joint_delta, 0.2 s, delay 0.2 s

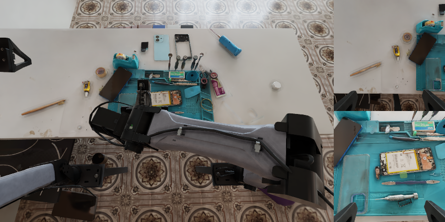R joints 73 106 84 -54 38 69, 211 33 125, 63 -1 -78, -2 -100 -1, 92. L joints 13 77 99 -83 6 11, 277 358 304, 48 2 -88, 1 -100 -1, 92. Camera 34 -26 607, 34 -2 -94, -1 -100 1

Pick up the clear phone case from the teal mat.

R549651620496557561500
